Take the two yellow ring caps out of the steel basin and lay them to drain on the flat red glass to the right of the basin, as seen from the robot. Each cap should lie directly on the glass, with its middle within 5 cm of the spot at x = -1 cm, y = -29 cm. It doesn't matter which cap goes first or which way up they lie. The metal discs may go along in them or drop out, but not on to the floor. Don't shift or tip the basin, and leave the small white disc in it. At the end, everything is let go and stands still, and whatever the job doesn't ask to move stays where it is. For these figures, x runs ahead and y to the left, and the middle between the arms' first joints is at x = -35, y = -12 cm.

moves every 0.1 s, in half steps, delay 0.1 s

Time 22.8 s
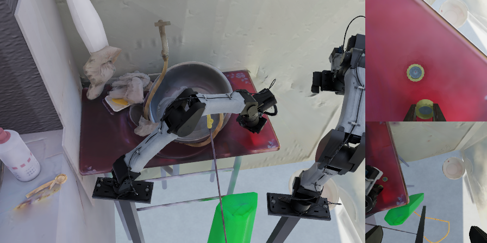C551 R617695445502589546600502491093 L569765458525592530579499438018

L498522499505496503490
L498514499505496503490
L498508499505496503490
L500504500505496503490
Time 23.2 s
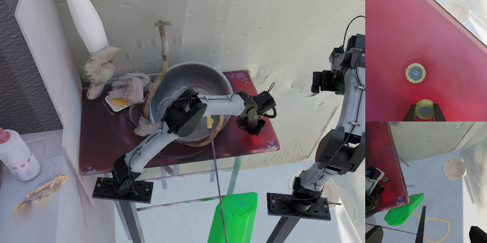C551 R617695445502589546600502491093 L569768458524592530579500438018

L500504500505496503490
L500504500505496503490
L500504500505496503490
L501502498505496503490
L502500501
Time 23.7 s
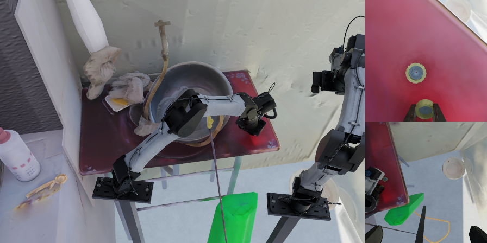C551 R617695445502589546600502491093 L569769458523592532579501439018

hold
hold
hold
hold
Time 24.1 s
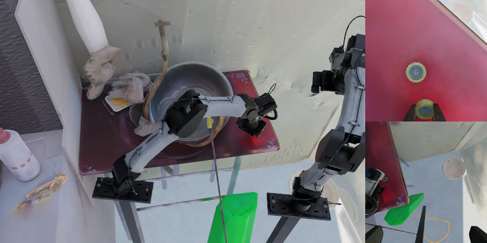C551 R617695445502589546600502491093 L569769458522592533580503440018

L502500501500500500540
L502498501500500500540
L502488501500500500540
L502474501499502497537
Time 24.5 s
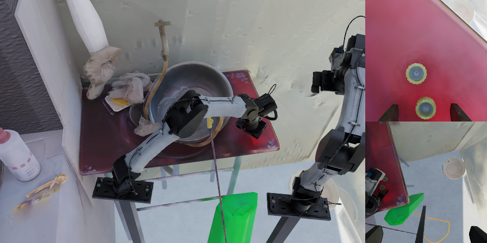C551 R617695445502589546600502491093 L569769458521592533580503440060

L502450497499502497528
L503428495500502496511
L509410493502502492500
L511400490504502489500
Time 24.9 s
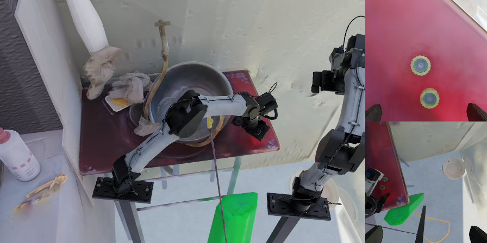C551 R617695445502589546600502491093 L567767457518593532580505440092

L512400488504502489500
L512396488505500487500
L515396495506500482500
L513404498508500482500
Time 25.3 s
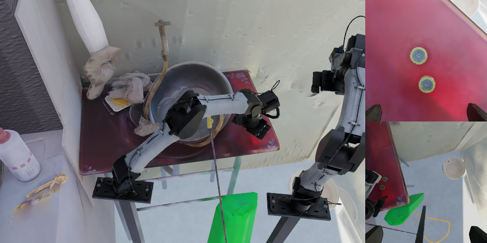C551 R617695445502589546600502491093 L566763455515594530579506439092

L511414502507500483500
L509424501506500485500
L508432502505500487500
L506434501505500487500
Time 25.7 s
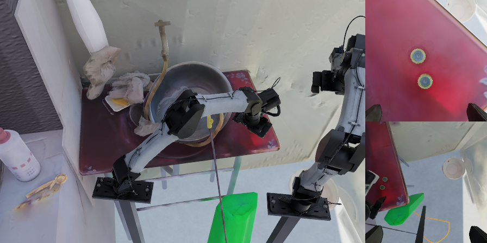C551 R617695445502589546600502491093 L567760454517594531580505440092

L509434501505500487500
L509432501505500487500
L508440502504500489500
L506454501503500490500
L504476500
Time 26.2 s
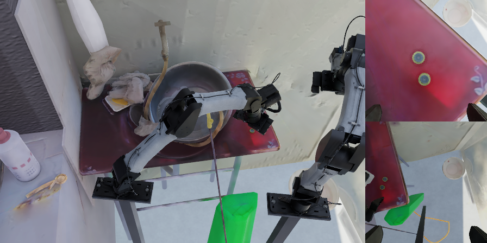C551 R617695445502589546600502491093 L568752455522592533580503440092

hold
L501508498
L501508498
L501508498
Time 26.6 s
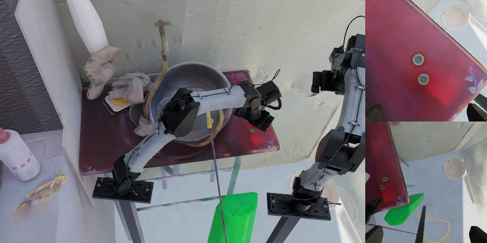C551 R617695445502589546600502491093 L568751455523591533580502440092

L501508498
L500508500
L500508500
L500508500
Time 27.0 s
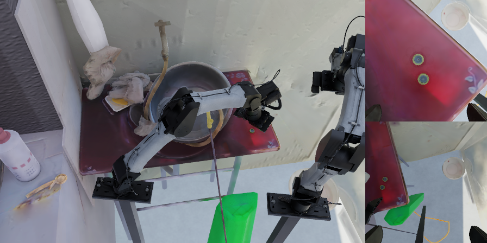C551 R617695445502589546600502491093 L568751455523591533580502440092

L500508500
L500508500
L500508500
L500508500
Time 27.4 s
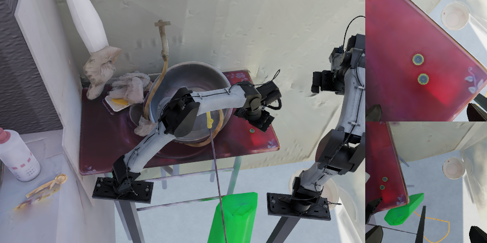C551 R617695445502589546600502491093 L568751455523591533580502440092

L500508500
L500506500
L500506500
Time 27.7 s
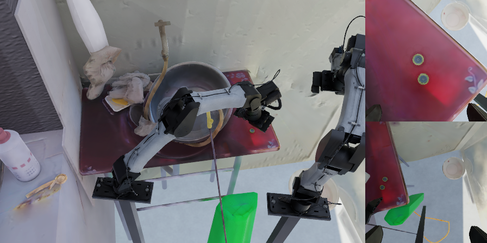C551 R617695445502589546600502491093 L568751455523591533580502440092

L500506500
L500506500
L500506500
L500506500
L498506499
done
